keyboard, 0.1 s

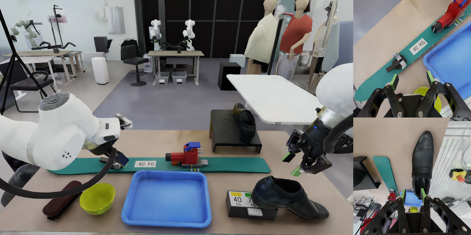R 350 411 454, -33 94 11, 5 13 -99, 45. L -220 479 565, 18 88 44, 84 10 -54, 82. Camera 590, 0 47 88, 100 0 0

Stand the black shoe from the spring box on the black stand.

R> d1 f1 x1
